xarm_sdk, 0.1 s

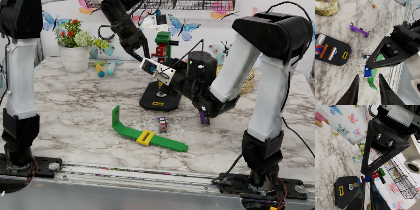R 266 -16 195, 71 70 5, 34 -41 85, 10. L 272 17 211, -2 -53 -85, -93 -29 21, 38. Camera -722 -154 617, 87 12 -48, 14 -99 0
right.set_servo_cartesian([266.3, -15.6, 195.1, 86.4, -32.1, 136.3])
right.set_gripper_position(89)
left.set_servo_cartesian([271.5, 17.0, 211.3, 165.9, -29.3, -65.5])
left.set_gripper_position(348)

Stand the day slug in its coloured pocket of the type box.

right.set_servo_cartesian([265.9, -16.2, 194.5, 86.4, -32.0, 136.4])
right.set_gripper_position(0)
left.set_servo_cartesian([271.6, 17.1, 211.2, 166.0, -29.3, -65.5])
left.set_gripper_position(318)
